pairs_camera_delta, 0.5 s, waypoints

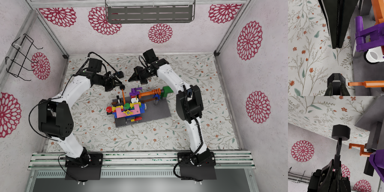R -78 -91 876, -81 32 49, 30 95 -13, 0. L -144 -73 886, 67 8 74, 19 94 -28, 10. Camera 905, -2 -44 -90

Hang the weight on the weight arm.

R: position x=-3 y=+11 z=+8 rotation rx=-2.5 ry=-0.5 rz=-0.6 | L: position x=+0 y=+0 z=+0 rotation rx=-0.1 ry=+0.0 rz=+0.0 grip=-10
